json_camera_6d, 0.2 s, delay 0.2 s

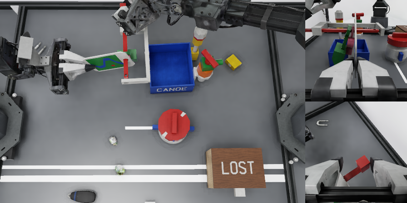R -85 -246 742, -69 -14 71, 50 -80 33, 46. L -167 -100 758, 100 -5 -1, 4 95 -29, 3. Camera 821, -1 -29 -96
{"right": {"position": [-0.085, -0.246, 0.742], "rotation": [-0.521, -0.582, -0.625, 0.502, -0.800, 0.328], "gripper": 0.046}, "left": {"position": [-0.167, -0.100, 0.758], "rotation": [-0.023, -0.294, -0.956, 0.045, 0.955, -0.295], "gripper": 0.003}}

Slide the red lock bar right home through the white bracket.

{"right": {"position": [-0.089, -0.222, 0.736], "rotation": [-0.528, -0.577, -0.623, 0.484, -0.807, 0.337], "gripper": 0.046}, "left": {"position": [-0.167, -0.100, 0.758], "rotation": [-0.023, -0.294, -0.956, 0.047, 0.954, -0.295], "gripper": 0.000}}
